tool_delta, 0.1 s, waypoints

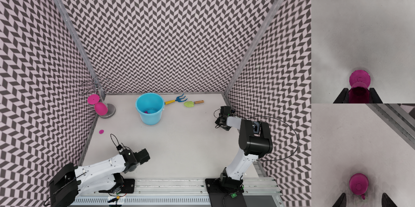R 502 860 497, 41 83 37, 70 -3 -71, 44. L -187 834 228, -28 89 35, 76 -1 65, 26. Camera 887, -2 77 64, 100 2 0

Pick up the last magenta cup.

R511494512502503502501 L497503509503498493493
